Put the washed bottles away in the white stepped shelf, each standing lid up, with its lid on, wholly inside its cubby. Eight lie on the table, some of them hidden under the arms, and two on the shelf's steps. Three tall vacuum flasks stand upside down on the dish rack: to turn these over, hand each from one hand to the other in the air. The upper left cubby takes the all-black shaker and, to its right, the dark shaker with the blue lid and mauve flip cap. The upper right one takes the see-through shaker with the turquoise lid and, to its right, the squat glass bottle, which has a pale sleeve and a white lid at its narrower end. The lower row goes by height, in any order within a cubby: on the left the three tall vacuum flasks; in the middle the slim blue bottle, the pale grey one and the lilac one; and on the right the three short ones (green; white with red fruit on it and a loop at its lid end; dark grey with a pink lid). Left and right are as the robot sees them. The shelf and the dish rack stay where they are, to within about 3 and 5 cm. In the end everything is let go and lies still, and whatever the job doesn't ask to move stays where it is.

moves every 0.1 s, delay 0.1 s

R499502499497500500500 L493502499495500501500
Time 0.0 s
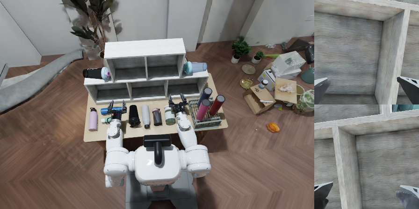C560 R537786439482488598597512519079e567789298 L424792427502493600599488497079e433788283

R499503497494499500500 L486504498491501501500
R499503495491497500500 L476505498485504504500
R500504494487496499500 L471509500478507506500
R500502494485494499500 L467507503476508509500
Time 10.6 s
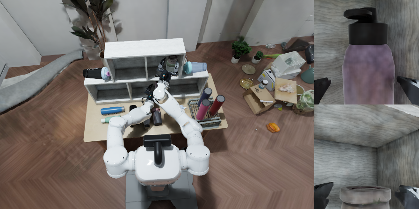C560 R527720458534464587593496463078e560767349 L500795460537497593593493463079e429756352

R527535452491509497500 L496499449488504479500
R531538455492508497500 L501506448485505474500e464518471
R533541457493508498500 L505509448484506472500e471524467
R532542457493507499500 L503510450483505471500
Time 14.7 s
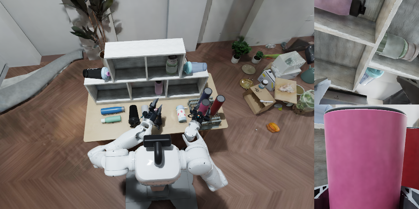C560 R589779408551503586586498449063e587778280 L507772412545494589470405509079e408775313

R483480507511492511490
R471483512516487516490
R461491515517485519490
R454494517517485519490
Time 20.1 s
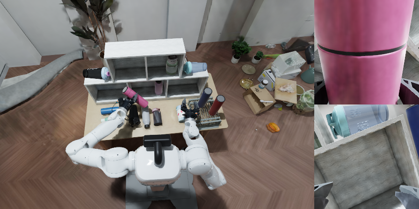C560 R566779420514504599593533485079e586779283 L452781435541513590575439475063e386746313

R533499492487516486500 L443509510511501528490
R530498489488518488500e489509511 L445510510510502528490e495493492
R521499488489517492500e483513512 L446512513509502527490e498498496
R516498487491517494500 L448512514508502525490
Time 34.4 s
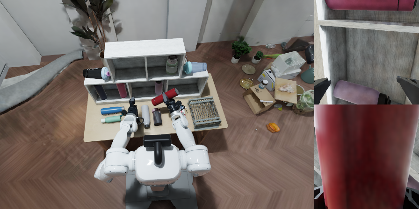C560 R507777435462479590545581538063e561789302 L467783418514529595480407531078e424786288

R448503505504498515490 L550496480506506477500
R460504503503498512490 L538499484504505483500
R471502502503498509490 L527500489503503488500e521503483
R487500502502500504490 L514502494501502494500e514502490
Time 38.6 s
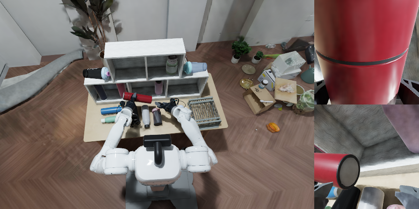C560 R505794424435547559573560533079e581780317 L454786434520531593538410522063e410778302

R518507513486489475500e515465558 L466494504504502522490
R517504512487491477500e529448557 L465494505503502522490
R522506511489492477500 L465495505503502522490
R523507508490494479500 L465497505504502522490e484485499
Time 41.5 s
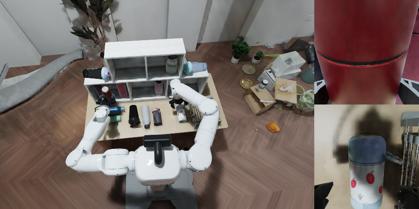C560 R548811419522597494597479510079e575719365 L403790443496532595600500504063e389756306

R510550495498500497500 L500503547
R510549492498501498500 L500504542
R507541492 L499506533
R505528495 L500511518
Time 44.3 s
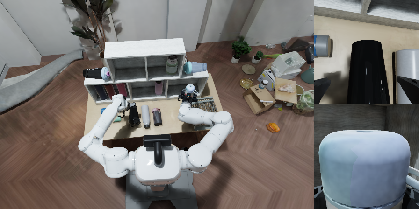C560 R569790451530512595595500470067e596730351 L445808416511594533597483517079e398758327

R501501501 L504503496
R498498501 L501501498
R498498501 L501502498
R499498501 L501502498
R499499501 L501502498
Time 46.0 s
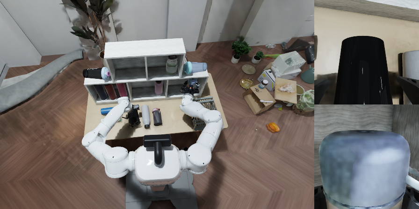C560 R576795477531510595595501469067e583740357 L449826421510594533597484516079e403759332

R507532513e472532501 L501523506
R506529503 L501518503
R504522500 L501512503
R502516500 L501510502e503497506
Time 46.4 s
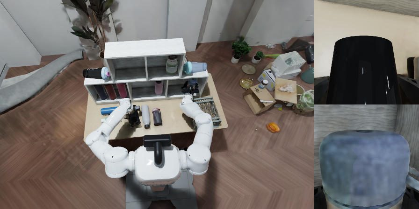C560 R578806481531511594595500469067e573750358 L450834423510594532597484516079e406761334

R502508499500501500514 L500506502499500501460e500495505
R501504499500501500513 L498502502500500501460
R501500500500500500511 L499500502500500500460
R500502499 L499500501500500500460
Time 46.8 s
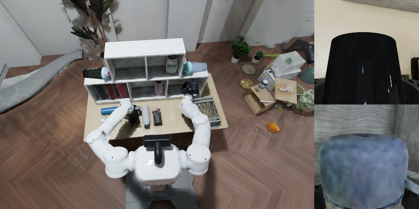C560 R578807481531510594595500468078e571752358 L450835424509594532598485516073e407760335

R500501496 L499492501500503503460
R499500494 L499484500500506505490
R496498489 L501478503504515509490
R494496485 L499478505507522512490
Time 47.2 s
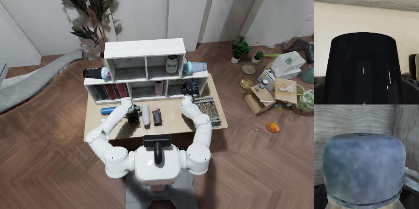C560 R577807479532510594595500468078e575750357 L449830424505595532600493505073e405758336

R492494479 L501481505510525512490e486479503
R490492474 L500482506512526511490e482476500
R487494472495498501500 L498483505512527512490
R485495472491497503500 L499483504511526512490
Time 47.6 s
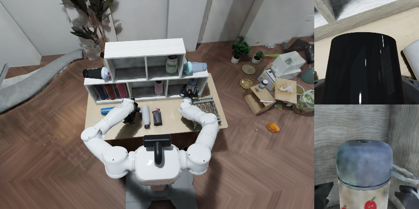C560 R573804467530515594595500469078e586743355 L449822426503589546592516464073e399749336

R481495474487496504500 L500481504510525512490
R476498475483494505500e526481486 L499478505509525514490e488469504
R470499478481494506500e520485488 L499475506508525516490e491464507
R469500479481495508500 L498472508508525518490
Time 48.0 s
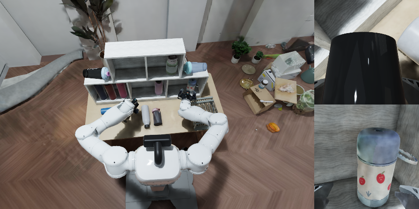C560 R565804458523537590597498476078e593736352 L449815428504584554571536439073e396740336

R465500480481494507500 L498470507506524520490
R466501480481494506500 L498469507505523521490
R464500481481494507500 L499465508505522523490
R465501481481494507500 L499464508504521524490
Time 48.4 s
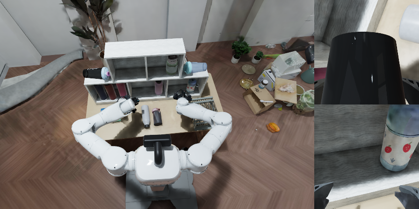C560 R551806448512564576599501484078e595731352 L448803431497581559532556424073e396726340

R464500482482493506500 L500462508504520525490
R463501481481493506500 L498461508503519526490
R463501481481493506500 L499460507503517528490e525444513
R464500482481493505500e486502511 L498458509503516529490e531442511
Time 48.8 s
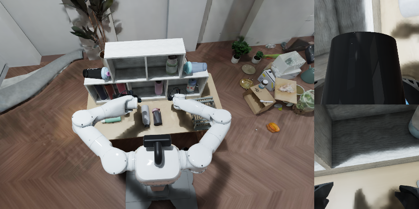C560 R535808438498586551600505494078e591729355 L448787433483576563482560422073e404705346

R465500481481493505500e483504512 L497457509503516529490
R464502479481494506500 L497457509503515529490
R465502478481493505500 L498457507502515530490
R464500479482492504500 L498456507502515530490
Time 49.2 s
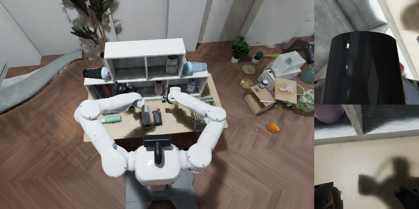C560 R520809428488596524599511502078e583729360 L447771436468565569442544432073e419685348

R465498478482492504500 L497456508503514530490
R465498477482492504500 L498456507503514529490
R470498480485492503500 L498460506502513526490
R474498482488493502500 L498464505502511523490
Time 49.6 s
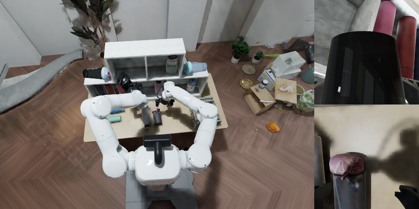C560 R508808419483599500598517509078e574728364 L447757438460551577419519445073e431672345

R482499485491495501500 L498470504502509520490
R487499489494496500500e487505503 L499473503502509517490
R494500495497498500500e494505501 L499484502501505509490
R495501497 L499494501501501503490
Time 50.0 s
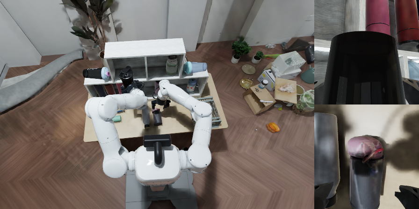C560 R503807414483598490597518513078e568729366 L447747439459541582411500455073e439666341

R499501498
R500500498
R500500498
hold
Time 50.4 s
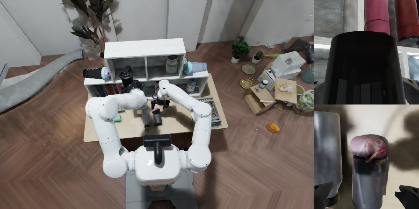C560 R503807414483598490597519513078e567729366 L447747439459540582411500455073e439666341

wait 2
R499508499499500498500 L496499510
R498515498498501497500 L492498520
R495528496497501496500 L484498536
R496536495497502495500 L479499548
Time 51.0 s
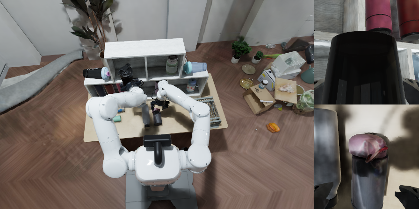C560 R502814413487598488598515511078e562733366 L443746450459540582410500456073e438670344

R494542493497501497500 L474500552
R494543493 L474501552
R496536493499501499500 L479503541
R497529493e490520495 L484504530
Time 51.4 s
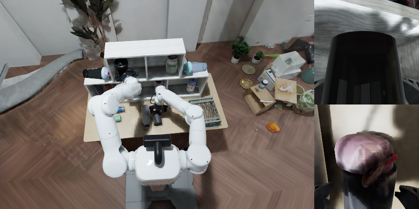C560 R500829411489598486599513510078e557740366 L433747468459540582411500455073e437677351

R498519496e492515496 L491508518
R496514496 L494509510
R498507499500500500460 L499506504499500500514
R499503499500500500460 L500502501500500500507
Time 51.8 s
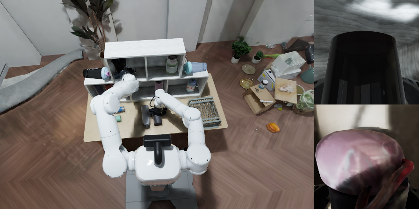C560 R500834410489598486599513510067e555744365 L431749472459541582411500455073e437681354

R499500500500500500460 L500500501500500500506e496502500
R499500500500500500460
R499500500500500500460 L500502499
hold
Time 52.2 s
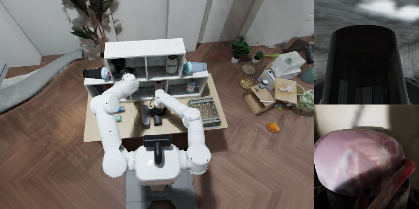C560 R500834410489598486599513510067e555744365 L431749472458540582411500455079e436682354

hold
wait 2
R500495500 L505496491
R500490501501500500490 L509491481
R502485505506500501490 L516484465498503501500
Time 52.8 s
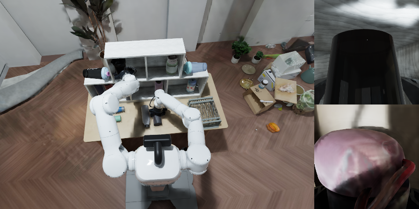C560 R499832410489599488599512510067e559743364 L434747466459541581410499456079e435676349

R504482507510500502490 L520480453496506502500
R510481511515500503490 L511495453492515508500
R514481515518500504490 L500512457488523513500
R520482518520501504490 L484533460486524514500
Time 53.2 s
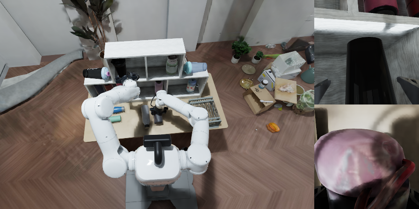C560 R504826416484598510598515512067e572740362 L439748449475548584403482481079e430668339

R522482521522502505490 L479540466487524513500e474496483
R524483521522502505490 L474547469486522514500e478502491
R526485521521502504490 L474547473486522513500
R526486521522501504490 L474546476485522514500
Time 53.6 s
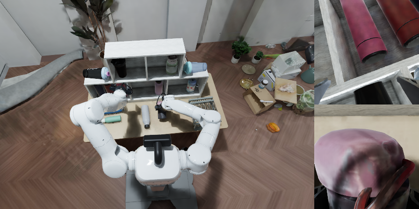C560 R511820425478590538597517514067e586739356 L433764438493560580408466518079e424666335

R527487520522500504490 L472546478483521515500
R528489518521500503490 L475544482482521515500
R528489519521500503490 L476541485482521516500
R528489518521498503490 L477538489480520517500
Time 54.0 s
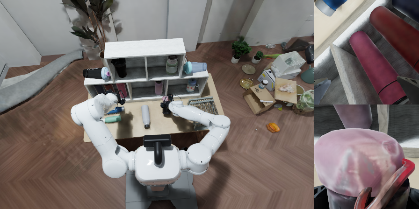C560 R521814435472570565596518521067e597740348 L424783429503579562428458556079e426670340

R529489517522498502490 L479537491479519517500
R530489517522498501490e514508479 L482533496480518517500
R529491515521496501490e511509482 L483532497479518518500
R532491516521496501490 L485528501478517518500
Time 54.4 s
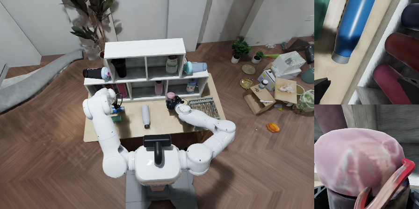C560 R531808443465544583594514532067e603742341 L417797425495594533458469585079e434678350

R533491516521496500490 L486527503478516518500
R528494513518496499490 L489523506481515517500
R525495510516496498490 L491520506482513516500
R518496508512497499490 L494515506486510513500
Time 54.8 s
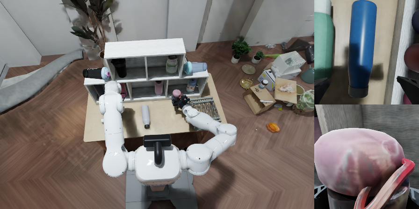C560 R543804449459518589591503541067e604745338 L412807425475597503484493598079e444694361

R513498506508498499490 L496512506490508510500
R506498503505499499490 L497507503495504505500
R502498501 L499503502
R500498501
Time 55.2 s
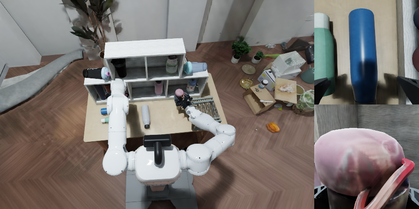C560 R545804450458513590590500543067e603746338 L412809426469595498489499599079e447702364

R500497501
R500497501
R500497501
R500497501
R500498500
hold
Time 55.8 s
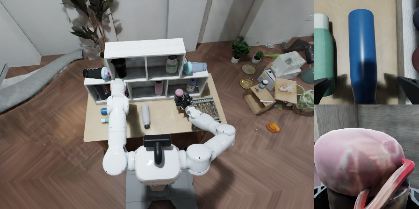C560 R545804450457513590590500543067e603746338 L412809426469595498489499599079e447703364

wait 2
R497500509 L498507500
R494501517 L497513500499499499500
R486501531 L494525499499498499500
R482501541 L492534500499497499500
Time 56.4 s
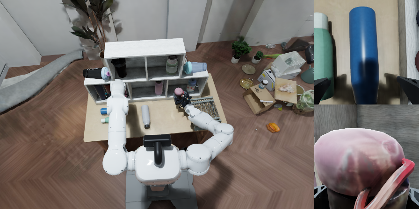C560 R542804457458513590590500543067e597748342 L410814427469595497488500599079e445708365

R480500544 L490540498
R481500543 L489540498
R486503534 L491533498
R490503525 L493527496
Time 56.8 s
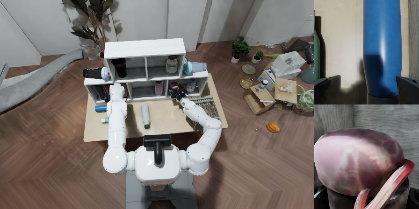C560 R534805474457512589590500543067e583752352 L405828428469595497487499599079e442722366

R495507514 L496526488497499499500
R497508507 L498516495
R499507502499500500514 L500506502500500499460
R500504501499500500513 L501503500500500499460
